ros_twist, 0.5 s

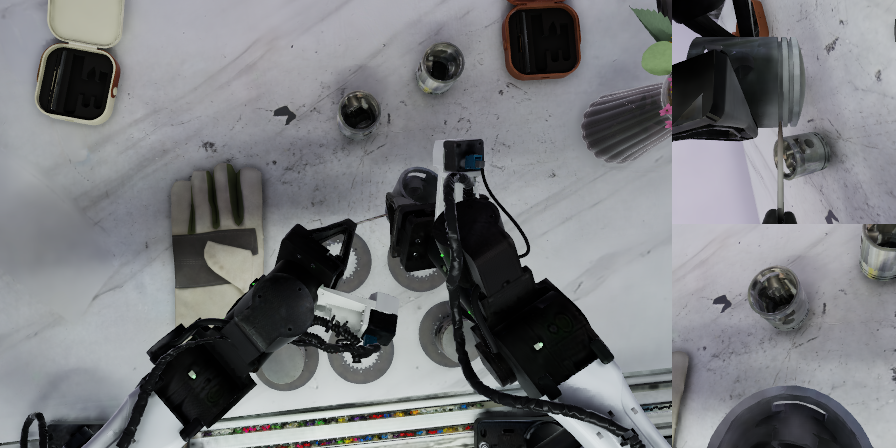R 337 -99 168, 59 30 -75, 13 -95 -28, 58. L 299 -13 180, 62 -58 -53, -52 20 -83, 2. Camera 274 12 865, 5 -2 -100, -1 -100 2

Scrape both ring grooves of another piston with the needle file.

right_twist: {linear: {x: 0.002, y: -0.002, z: 0.001}, angular: {x: -0.01, y: 0.00, z: -0.01}}
right_gripper: {position: 0.017}
left_twist: {linear: {x: -0.003, y: 0.006, z: -0.005}, angular: {x: 0.02, y: 0.02, z: 0.01}}
left_gripper: {position: 0.000}
